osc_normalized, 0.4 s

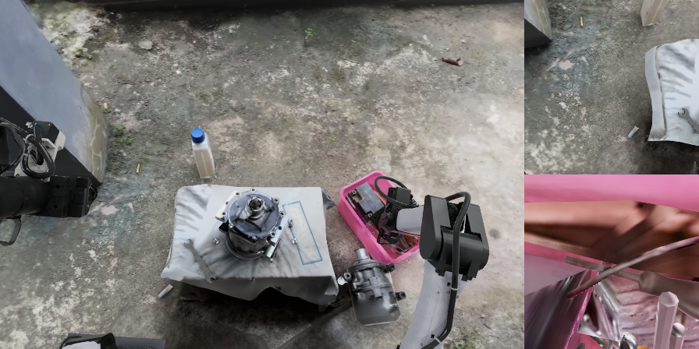R 431 -399 74, 31 -17 -94, -76 -64 -13, 18. L 274 355 549, 49 1 -87, -1 -100 -2, 92. Camera 37 -3 1085, 49 1 -87, 6 -100 2

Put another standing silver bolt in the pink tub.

[0.040, -0.021, 0.340, -0.004, -0.057, 0.018, 0.60, 0.000, 0.000, 0.000, 0.000, 0.000, 0.000, -1.00]
